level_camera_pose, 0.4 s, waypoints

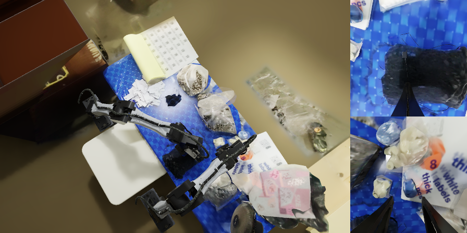R 271 1194 91, 28 94 17, 50 1 -87, 56. L 75 1209 112, 29 92 -25, -74 5 -68, 0. Camera 1256, 0 97 24, 100 0 0
R568798273528594517550501413056 L519802278529592475426505432000

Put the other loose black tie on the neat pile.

L516807277523594474425500434000
